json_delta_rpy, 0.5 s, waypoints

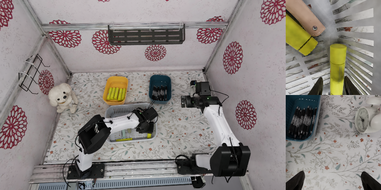R 339 -306 194, 56 0 -83, 1 -100 1, 91. L 221 -52 35, 6 -25 -97, -18 -96 23, 35. Camera -113 1 951, 55 -3 -83, -4 -100 1

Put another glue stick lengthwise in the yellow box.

{"right": {"position": {"x": 0.0, "y": 0.1, "z": 0.1}, "grip": 1.00}, "left": {"position": {"x": 1.5, "y": -7.2, "z": -18.7}, "rotation": {"roll": -0.4, "pitch": -0.3, "yaw": 0.0}, "grip": 0.39}}
